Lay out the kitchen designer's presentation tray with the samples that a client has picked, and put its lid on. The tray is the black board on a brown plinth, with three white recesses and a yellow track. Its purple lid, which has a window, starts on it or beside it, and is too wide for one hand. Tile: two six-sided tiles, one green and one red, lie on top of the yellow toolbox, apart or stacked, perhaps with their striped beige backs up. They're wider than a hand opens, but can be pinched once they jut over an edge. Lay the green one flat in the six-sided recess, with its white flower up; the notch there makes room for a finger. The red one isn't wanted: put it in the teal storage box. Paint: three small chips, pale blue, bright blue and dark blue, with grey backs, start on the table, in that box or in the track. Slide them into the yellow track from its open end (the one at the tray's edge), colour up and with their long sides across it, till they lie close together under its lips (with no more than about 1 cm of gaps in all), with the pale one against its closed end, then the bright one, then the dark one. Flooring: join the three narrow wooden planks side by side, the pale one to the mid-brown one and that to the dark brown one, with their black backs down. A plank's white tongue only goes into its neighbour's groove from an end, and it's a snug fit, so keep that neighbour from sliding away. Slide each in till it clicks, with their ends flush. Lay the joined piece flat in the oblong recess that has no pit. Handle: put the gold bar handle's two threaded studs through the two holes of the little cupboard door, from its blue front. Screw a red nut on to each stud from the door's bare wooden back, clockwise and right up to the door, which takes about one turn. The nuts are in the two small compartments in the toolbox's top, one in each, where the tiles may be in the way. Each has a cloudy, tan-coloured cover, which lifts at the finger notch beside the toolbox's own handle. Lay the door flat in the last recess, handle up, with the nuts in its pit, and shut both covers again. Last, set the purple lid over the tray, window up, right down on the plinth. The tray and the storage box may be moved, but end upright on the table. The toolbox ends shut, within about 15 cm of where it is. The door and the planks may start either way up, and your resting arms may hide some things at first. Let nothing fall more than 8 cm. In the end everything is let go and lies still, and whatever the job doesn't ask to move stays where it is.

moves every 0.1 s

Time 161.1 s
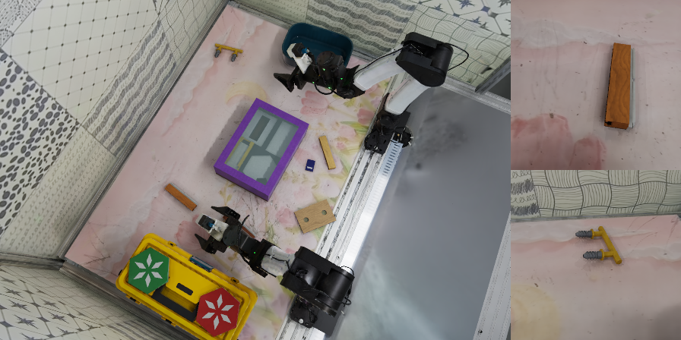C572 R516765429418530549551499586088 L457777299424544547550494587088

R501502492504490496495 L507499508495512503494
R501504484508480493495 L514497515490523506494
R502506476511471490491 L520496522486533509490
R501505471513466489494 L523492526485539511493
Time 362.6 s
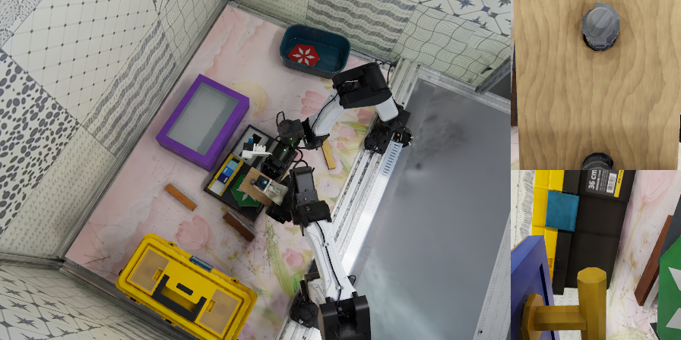C572 R499768323446512417489597521010 L509764316458584535551490585075

R502497496 L504500493
R502498497 L503501490
R502500498 L504503490
L502503495
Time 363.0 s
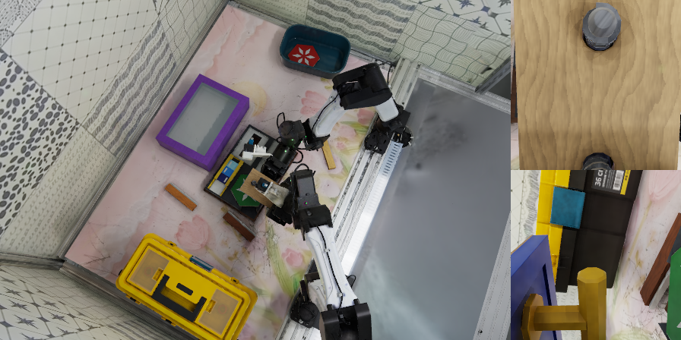C572 R500768321447511416487597521010 L510763315459583538552487585075

L500503500
R499501502 L499503502
R500501502 L499503502
L500501501
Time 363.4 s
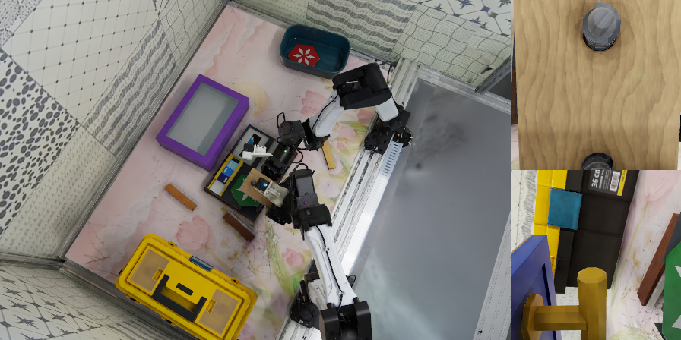C572 R499768322446512417489597521010 L509764315459583537552487585075

hold
hold
L500500500500500500490
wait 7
L500500500500500500514
L500500500500500500513
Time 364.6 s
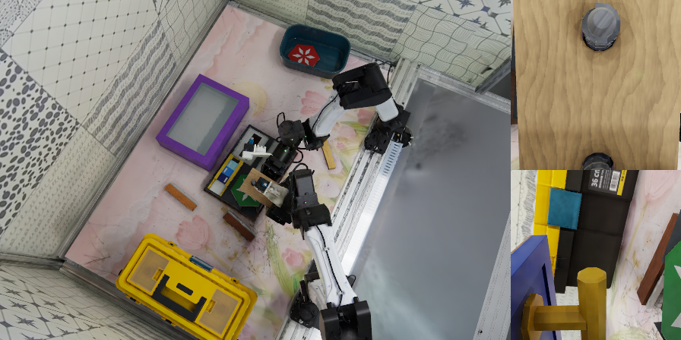C572 R500768322447511416488597520010 L510764315459583537552487585081

L500500500500500500512
R497502502
R496505503501503498491
R496505503501503498491
R496505503501503498491 L500487499505500501500
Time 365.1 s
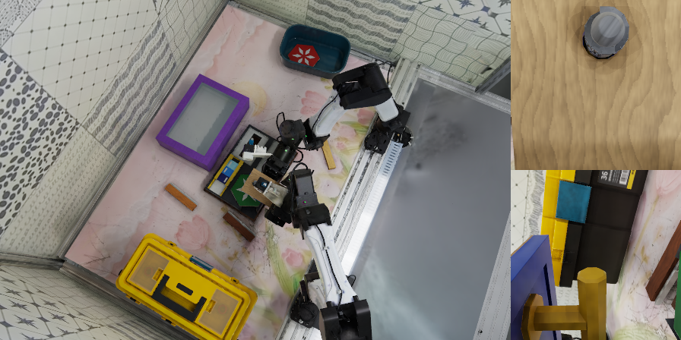C572 R500767321449509415486597519010 L509764315459584537552488585087

R497505502501503498491 L500476498510500502500
R497504502501502498491 L499466497515500503500
R498504501 L499463496516499503500
R499504501 L500477497510500502500
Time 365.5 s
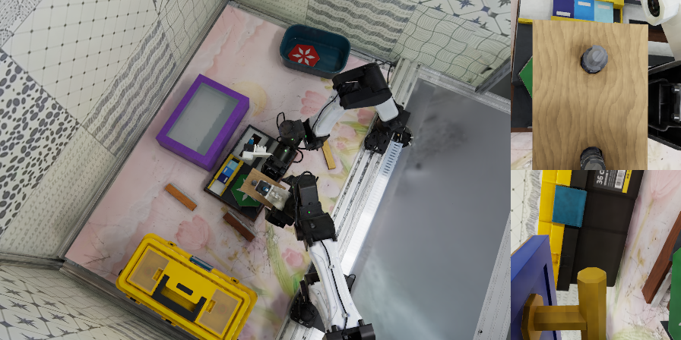C572 R500767322447510416488597520010 L509755315457577548552478583087

R500502500 L500491499504500501500
hold
hold
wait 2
L491497480499488496500
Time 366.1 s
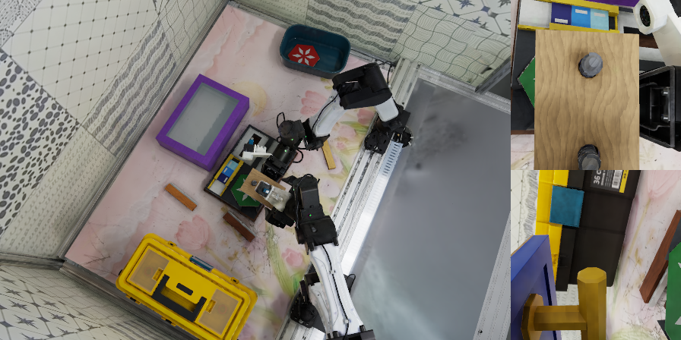C572 R500768322447511416489597520010 L509753314456575550551475582087

L483494460497476492500
L475489442497466489500
L473485435497461488500
L475488431496460487500
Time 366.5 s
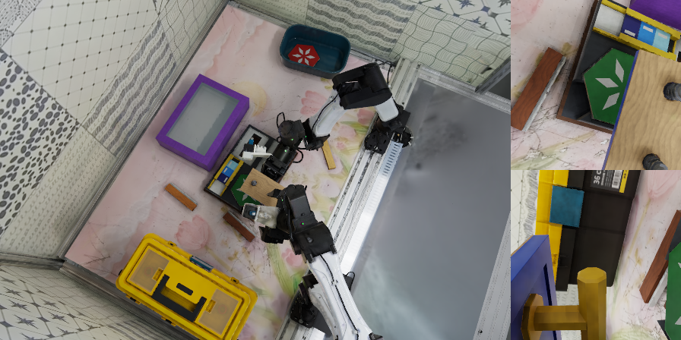C572 R500768322447511416489597520010 L501749299451580534520473594087

L478493430494461486500
L481494430494462485500
L484494431494463484500
L486493434495464484500
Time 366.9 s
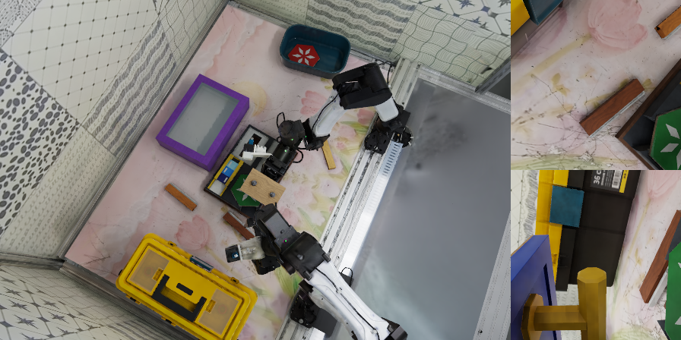C572 R500768322447511416489597520010 L491745277451587508474477594087

L487494437495465483500
L488495439496466483500
L488493440497467484500
L488492442497467485500
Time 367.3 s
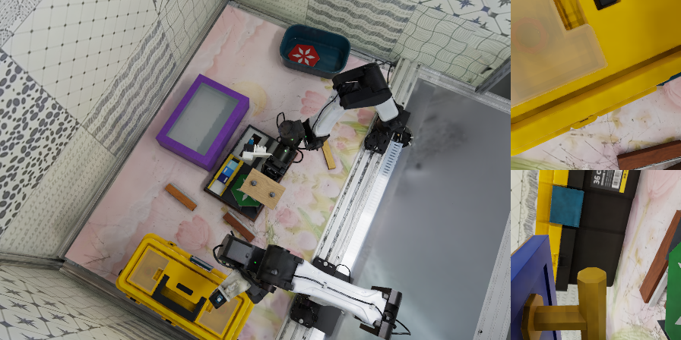C572 R500768322447511416489597520010 L484742256467593486434488574087

L488491443497468485500
L491496451497473487500
L494502458498477488500
L500514473499486492500
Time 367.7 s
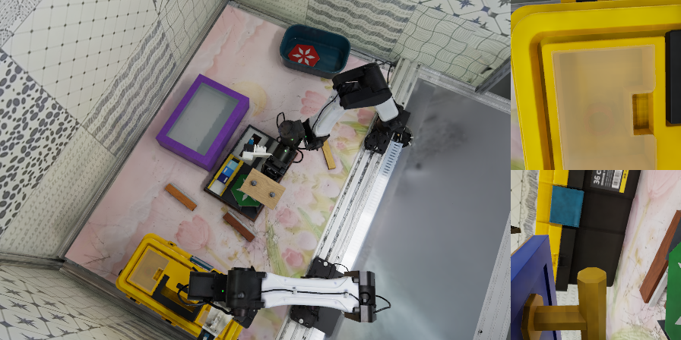C572 R500768322447511416489597520010 L478742240483596476414498552087

L501521483499493495500
L503517493499497498500
L502511497
L501503499
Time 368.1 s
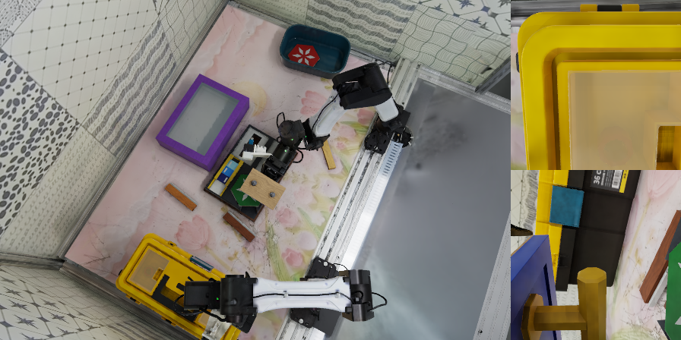C572 R500768322447511416489597520010 L478746237487596476412500548087

L503502499
L504502499
L505502498
L505501498
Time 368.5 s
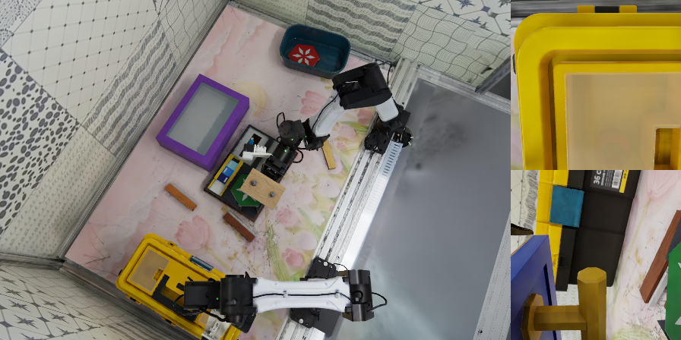C572 R500768322447511416489597520010 L478747237487596476412500548087

L504500499
L504500499
L502499499
hold
